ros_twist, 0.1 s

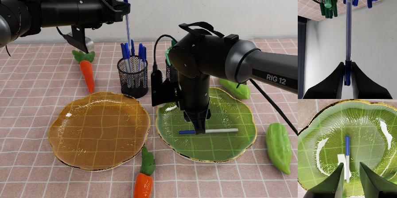R 391 -75 72, 21 -16 -97, 98 3 20, 24. L 563 87 263, 66 -70 -28, 71 70 -9, 10. Camera 6 26 517, 71 1 -70, -1 -100 -3

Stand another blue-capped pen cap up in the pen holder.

right_twist: {linear: {x: 0.001, y: -0.004, z: -0.047}, angular: {x: -0.06, y: 0.07, z: -0.02}}
right_gripper: {position: 0.025}
left_twist: {linear: {x: 0.007, y: 0.008, z: -0.083}, angular: {x: 0.03, y: 0.02, z: -0.09}}
left_gripper: {position: 0.000}
